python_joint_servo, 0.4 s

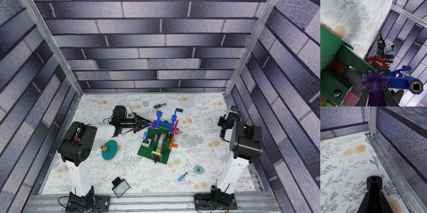R joints -20 114 49 38 1 1, 465 -487 62, 82 -34 -47, -38 -92 0, 17. L joints -18 114 59 26 58 -91, 390 25 125, 16 -95 -26, 47 -16 87, 20. Camera -115 -36 903, 63 -1 -78, -2 -100 0
right.servo_j([-0.355, 1.997, 0.853, 0.656, 0.025, 0.017])
right.gripper.move(0.017)
left.servo_j([-0.318, 1.985, 1.032, 0.453, 1.012, -1.584])
left.gripper.move(0.020)

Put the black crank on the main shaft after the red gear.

right.servo_j([-0.356, 1.965, 0.849, 0.643, 0.012, 0.002])
right.gripper.move(0.000)
left.gripper.move(0.000)
